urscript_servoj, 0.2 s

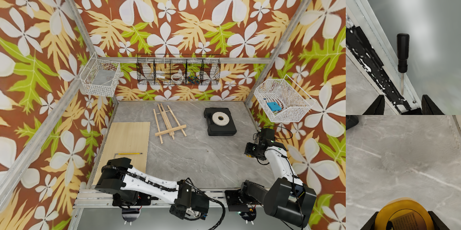R joints -21 63 41 -47 0 3, 221 -387 95, 32 -15 -94, -42 -91 1, 55. L joints -101 88 60 -62 0 14, -45 53 88, -1 0 -100, -91 41 1, 46. Camera -135 91 880, 64 -1 -77, -1 -100 1
servoj([-0.3670, 1.1070, 0.7139, -0.8156, 0.0011, 0.0595]) # right
rq_move(104) # right
servoj([-1.7619, 1.5318, 1.0412, -1.0854, -0.0049, 0.2429]) # left
rq_move(128) # left

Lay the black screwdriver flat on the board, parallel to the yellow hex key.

servoj([-0.3564, 1.1118, 0.7505, -0.8199, -0.0087, 0.0388]) # right
rq_move(215) # right
rq_move(126) # left
